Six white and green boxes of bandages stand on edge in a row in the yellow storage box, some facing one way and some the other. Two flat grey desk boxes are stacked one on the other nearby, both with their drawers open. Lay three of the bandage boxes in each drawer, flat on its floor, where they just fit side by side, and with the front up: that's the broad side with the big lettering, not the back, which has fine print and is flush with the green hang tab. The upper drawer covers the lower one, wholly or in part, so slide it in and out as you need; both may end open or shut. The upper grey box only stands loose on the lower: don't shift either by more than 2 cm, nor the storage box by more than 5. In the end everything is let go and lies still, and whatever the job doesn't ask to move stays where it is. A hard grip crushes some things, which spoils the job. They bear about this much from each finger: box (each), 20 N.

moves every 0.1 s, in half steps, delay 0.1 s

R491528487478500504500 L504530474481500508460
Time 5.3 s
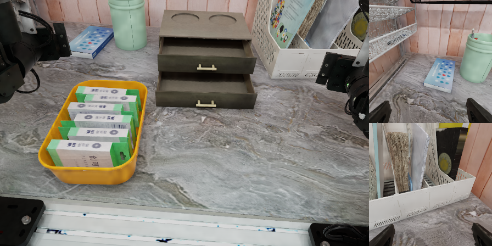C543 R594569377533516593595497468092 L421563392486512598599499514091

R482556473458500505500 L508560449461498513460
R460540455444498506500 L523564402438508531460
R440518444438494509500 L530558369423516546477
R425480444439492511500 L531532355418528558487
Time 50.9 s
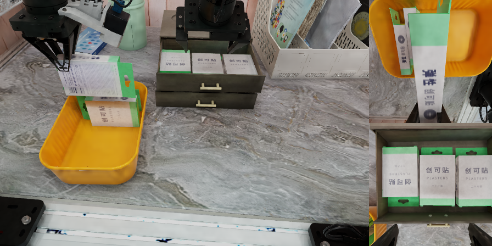C543 R513562371498591542600501502083 L452557345500600499500499400017

R517498485 L495486492
R517498485 L495494490
R513496487 L495496490
R509492491 L495496492
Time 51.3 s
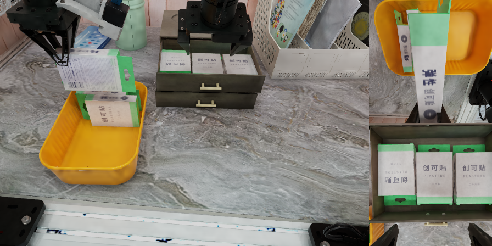C543 R515562370500591542600500501083 L452555345500600500500500400017

R504494494 L495496492
L495498492
R500504498 L498498494
L498498496
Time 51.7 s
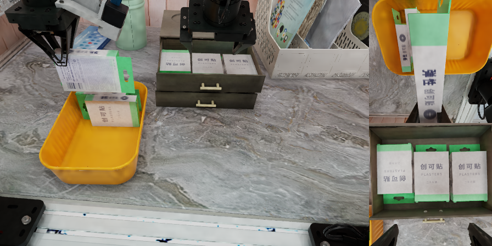C543 R516561369500590543600500500083 L452555344499600499500499400017

L498498498
hold
hold
hold
hold
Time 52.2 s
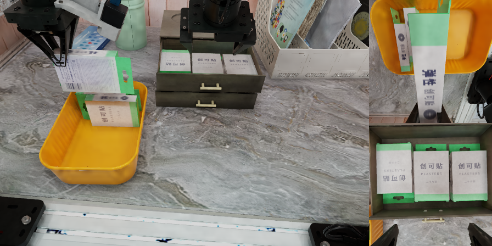C543 R516561369500591543600500500083 L451555344499600499500499400017

hold
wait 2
R493506490502500504500
R489512481506502506500
R489552467507500508500
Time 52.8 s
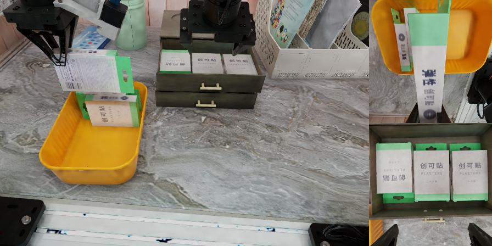C543 R515562368500591542600499500083 L451555344499600499500499400017

R489578461509498507500
R496574496506498506500
R495554537504498504500
R489520561506498506500
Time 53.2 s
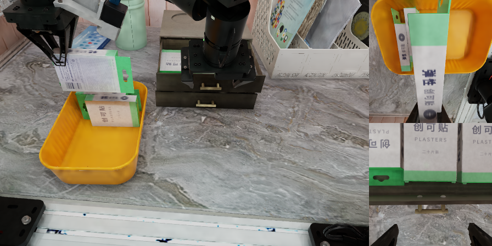C543 R517575360502592540600497503083 L451555344499600499500499400017

R492516557
R489506569500494502500 L502500500
R484496585500494504500 L504500502500500498500
R484496608500494504500 L521500514503500490500
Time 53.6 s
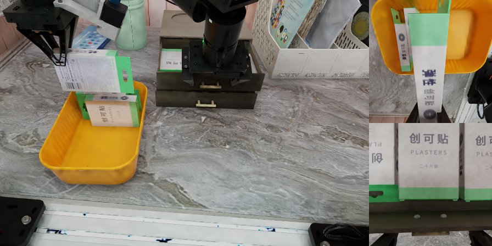C543 R517578368502591541600497502083 L451555344499600499500499400017

R488500611500494502500 L540502527505500484500
R490502609498494502500 L564498545515502457500
R492504605498494502500 L581494558523502434500
R492504601496494502500 L581488558536508415500
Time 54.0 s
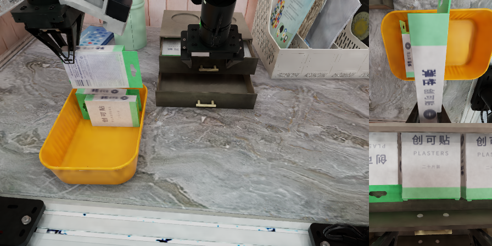C543 R516578386502591542600498501083 L456555347509600502500502400017

R493504595 L572480553545514404500
R492504581498496502500 L568470549557524401500
R493506567 L570460553567534401500
R496508546 L568462549575544410500
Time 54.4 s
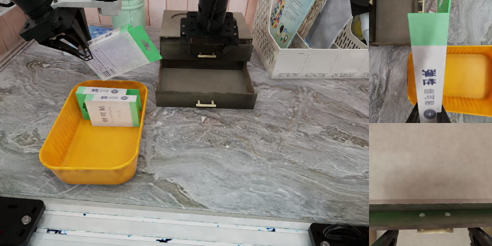C543 R515577401501591543600498501083 L462556352548585519504520402017

R495508535498498502500 L564458545582550418500
R498510520 L560454544589556431500
R499512512 L555448542596560443500
R500496500498498502509 L551444540604560450500
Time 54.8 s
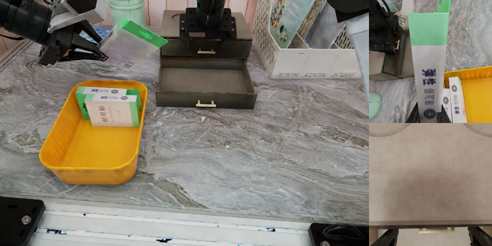C543 R515577405501591542600498501083 L468557356579554530500549413017

R503482486496500502509 L547450535609558454500
R505444456498500504505 L542458523611556459500
R506404427 L541458515614554463500
R502376392505502508500 L539464509614550469500
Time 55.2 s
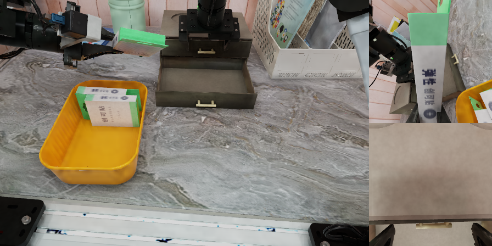C543 R516576401502592540600497501091 L474556362594525525495580441017

R490364370509502511500 L538472505614548473500
R493386350507504510500 L547488508601540480500
R498414346504506506500 L557498512587534485500
R499430350502506504500 L581494514563522489500
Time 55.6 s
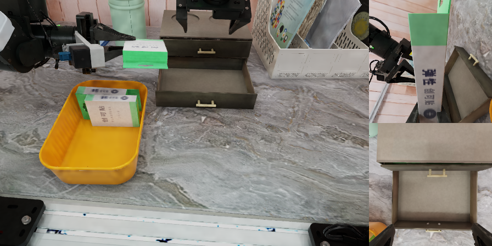C543 R514557384497590544600502503091 L479557365599507514497596473017

R497432356504508504500 L598488519542508493500
R481456381505506508500 L599490510524502494500
R471482404507504508500 L589500509510498497500
R478516444502504504500 L559506512504496498500
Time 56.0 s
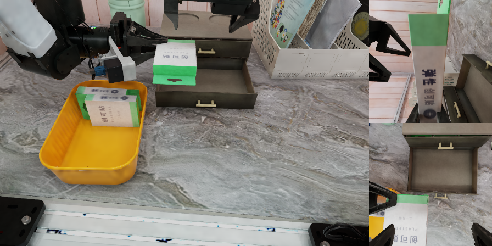C543 R509545360493588547600505506091 L494557365600502501498600497017

R484532473500502500500 L541506509
R494520496 L519508511
R494506506 L509508509
R497498510504504504500 L505508512
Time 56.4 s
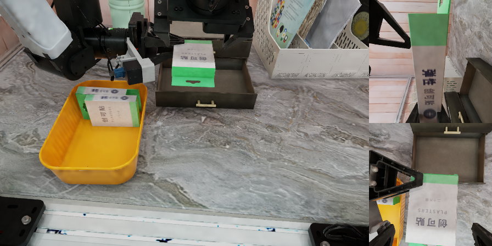C543 R506549351492588546600505507091 L502557365600501500499600498017

R497498508 L505508510
R499500508 L505508510
R498500506 L505506508
R500500506 L502504506
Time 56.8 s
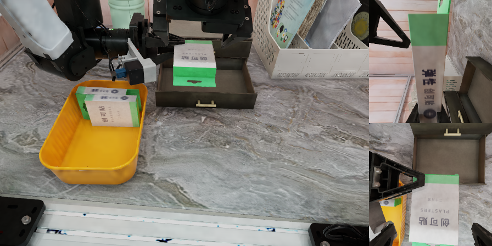C543 R506548352492588547600506506091 L502557366600501502499600498017

R500500504
hold
hold
hold
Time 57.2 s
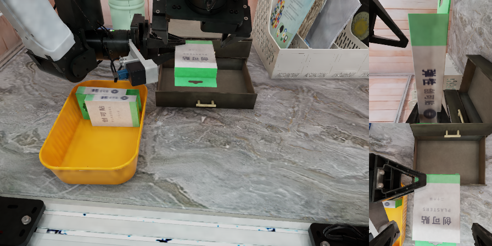C543 R506548352491587548600507506091 L503558366600501503499600499017

hold
hold
R500518502494500498500
R500532506490502497500
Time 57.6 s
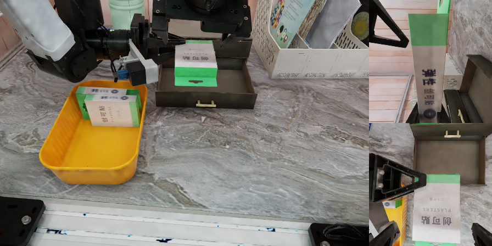C543 R506548352491587548600507506091 L503557366600501503499600499017

R500546502486502495500
R496556498482502495500
R493556492482500495500
R493548492484500497500
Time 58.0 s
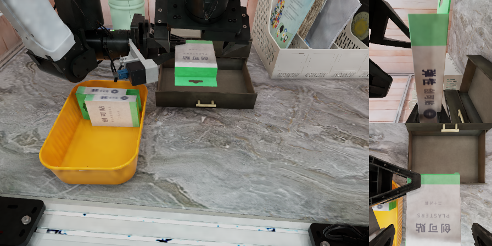C543 R507552353495589545600504504091 L503557366600501503499600499017

R494534494488500499495
R496526494490500499495
R496518496492500501494
R496516496492500501494
